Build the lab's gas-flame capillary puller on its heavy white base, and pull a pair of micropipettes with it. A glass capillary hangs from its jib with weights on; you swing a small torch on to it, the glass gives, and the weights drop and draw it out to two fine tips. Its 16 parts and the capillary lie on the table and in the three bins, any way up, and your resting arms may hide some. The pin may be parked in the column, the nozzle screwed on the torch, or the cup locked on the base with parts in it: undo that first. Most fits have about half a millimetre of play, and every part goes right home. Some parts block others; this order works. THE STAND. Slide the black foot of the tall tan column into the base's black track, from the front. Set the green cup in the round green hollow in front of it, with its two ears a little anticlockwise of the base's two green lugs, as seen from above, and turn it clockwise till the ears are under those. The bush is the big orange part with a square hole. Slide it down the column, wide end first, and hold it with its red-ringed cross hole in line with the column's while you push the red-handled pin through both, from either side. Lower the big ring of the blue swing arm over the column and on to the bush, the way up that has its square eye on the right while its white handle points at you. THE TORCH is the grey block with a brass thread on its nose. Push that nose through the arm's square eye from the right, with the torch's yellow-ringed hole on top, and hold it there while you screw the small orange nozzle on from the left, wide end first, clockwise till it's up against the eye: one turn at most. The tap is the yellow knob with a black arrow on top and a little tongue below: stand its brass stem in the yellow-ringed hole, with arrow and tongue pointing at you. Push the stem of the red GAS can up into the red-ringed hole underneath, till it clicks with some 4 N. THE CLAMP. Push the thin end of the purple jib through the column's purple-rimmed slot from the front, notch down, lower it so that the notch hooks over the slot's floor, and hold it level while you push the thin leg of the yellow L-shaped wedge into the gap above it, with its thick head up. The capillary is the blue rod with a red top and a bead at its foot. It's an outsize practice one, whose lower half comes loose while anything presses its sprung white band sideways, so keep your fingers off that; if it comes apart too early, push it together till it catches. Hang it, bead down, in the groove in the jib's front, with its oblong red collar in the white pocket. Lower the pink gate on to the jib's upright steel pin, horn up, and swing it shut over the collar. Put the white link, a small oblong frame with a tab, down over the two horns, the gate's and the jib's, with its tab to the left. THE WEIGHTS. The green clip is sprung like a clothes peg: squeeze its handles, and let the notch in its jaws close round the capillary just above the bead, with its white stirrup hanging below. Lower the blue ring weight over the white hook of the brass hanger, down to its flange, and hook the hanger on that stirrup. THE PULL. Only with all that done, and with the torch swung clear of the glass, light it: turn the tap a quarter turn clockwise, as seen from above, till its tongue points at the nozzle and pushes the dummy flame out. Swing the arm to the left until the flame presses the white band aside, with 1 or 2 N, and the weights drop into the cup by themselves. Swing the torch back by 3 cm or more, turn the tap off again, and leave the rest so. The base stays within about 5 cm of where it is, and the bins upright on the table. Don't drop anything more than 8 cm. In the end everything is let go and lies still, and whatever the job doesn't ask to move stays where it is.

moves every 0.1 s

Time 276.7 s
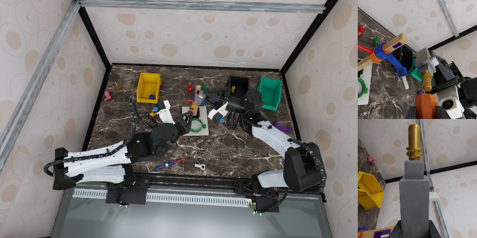C562 R520670363407495536511402516024 L506664338555523580553417487023

L495492502501496496500
L495492503501496496500
L496492503501496496500
L496492503501496496500
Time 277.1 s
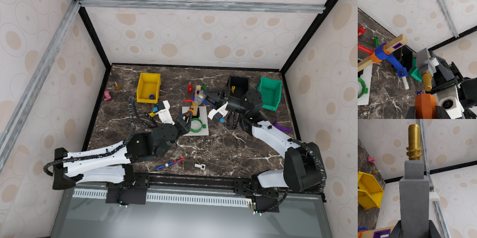C562 R520670363407495536511402516024 L505664338554522581553416487023

L496492503500497496500
L498493502500498496500
L499494502500498497500
L500494501
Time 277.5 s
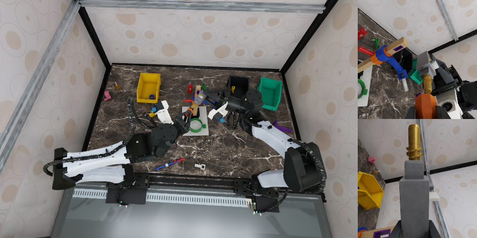C562 R520670363407495536511402516024 L505663339553521582552415489023

L500495501
L501496500
L502496500
L502496500
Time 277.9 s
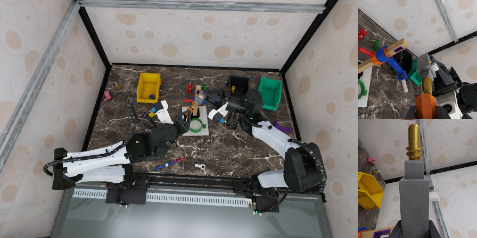C562 R520670363407495535511402516024 L504663339552521583552415489023

L501496500
L502497500
hold
hold
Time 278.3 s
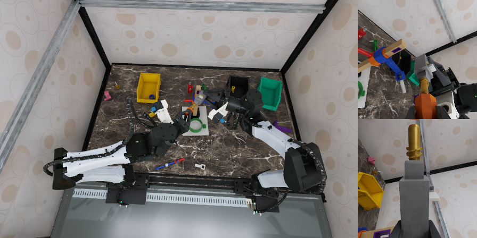C562 R520670363407495535511402516024 L505662339552520583551415489023

hold
hold
hold
R514503502501504498490 L502500500503502501500
R529507503502508497490 L504499501506504502500
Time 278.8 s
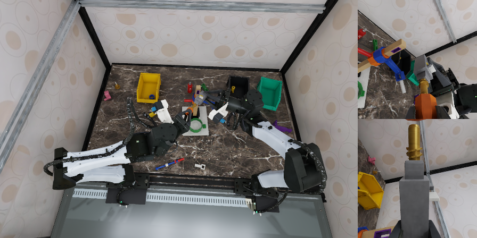C562 R522670363407495536511402515024 L505661339553519583550415488023

R541510503503512496490 L505500501509505504500
R531509504503509496490 L505504501507505504500
R529510504502509495490 L505508501508505506500
R532512505501509495490 L505507502509506506500
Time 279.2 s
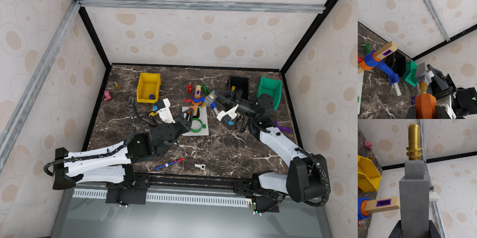C562 R534670363412495547510401510024 L507659339556514582551416479023

R541514505501512495490 L505508502510506507500
R530511504501509496490 L504508501508505505500
R529511503501508496490 L505510501509506506500
R532512504501509496490 L506514502511507508500
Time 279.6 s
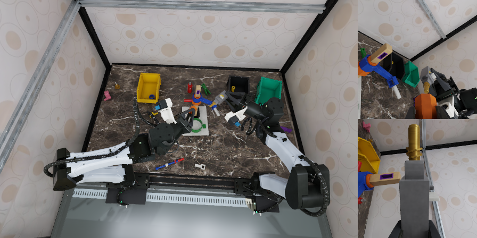C562 R545672364418496557508400505024 L508660340559509580553420471023

R541513504501511495490 L506518503513508510500
R530510503501508496490 L506515502511506508500
R528510503501508496490 L507513501511507508500
R532512503501509496490 L508513501513508508500
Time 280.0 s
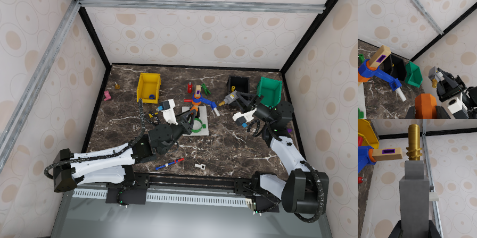C562 R557673364425497566506400502024 L510663341562505578556427460023

R541513504501511496490 L507517503514508510500
R530509504501508497490 L506516502511507509500
R525506503502507496490 L508515501514508510500
R526504503504508496490 L510517501517510511500
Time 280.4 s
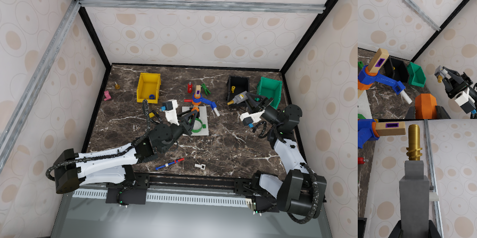C562 R568675365432497574504400500024 L511667342565502576560437450023

R533503504505510495490 L511523503520511513500
R537503505506512495490 L512524503522512515500
R524511516507510496490 L512518501522513513500
R511521527507508497490 L511513499522513511500
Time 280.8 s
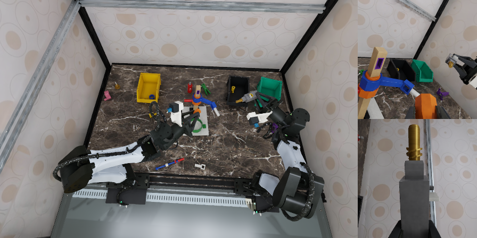C562 R578677367441495581500400494024 L514676345571500570563456436023

R504524530505506498490 L508509497519511508500
R498526528504505498490 L507509496518510508500
R493522525505505498490 L506510496517510508500
R488527525505504499490 L505512498517509508500
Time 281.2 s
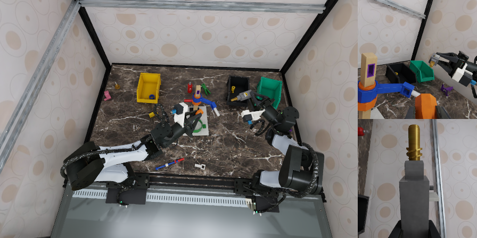C562 R575687375442495582501400495024 L517679346577496564560471425023

R492523520503504499490 L503511497513508507500
R490523515502504499490 L504513497514508508500
R486521511501504499490 L505513497516509508500
R483524509 L504516498515508509500
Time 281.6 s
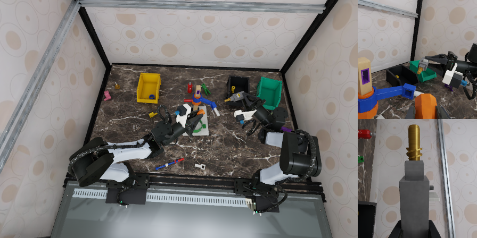C562 R570695379442496582502400496024 L519682347581495559557485419023

R481522503498501499490 L505521498517510511500
R482515498498500499490 L506519498519511512500
R487506498 L507522500521512513500
R494503500 L507523499522513514500
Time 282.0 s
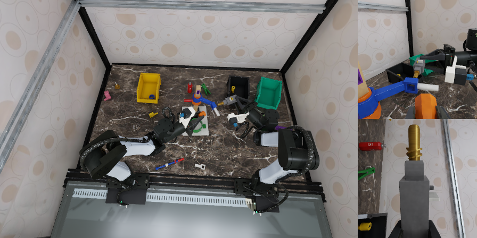C562 R563700378440499580502400500024 L521690349586498552552504414023

R501500502501503499490 L508520499523513513500
R502500503501503499490 L508517499523513512500
R501500502 L511511501520511509500
R501499502 L512504503517509506500
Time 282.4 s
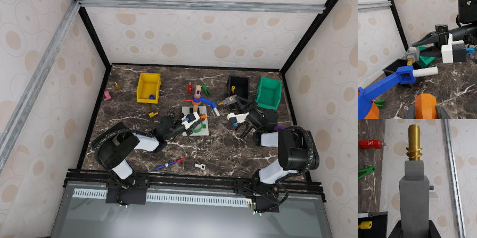C562 R564700378442499581502400500024 L524699351590503543541525412023

L511499503514507504500
L508499502510506502500
L506498502507504501500
L506499501504503500500
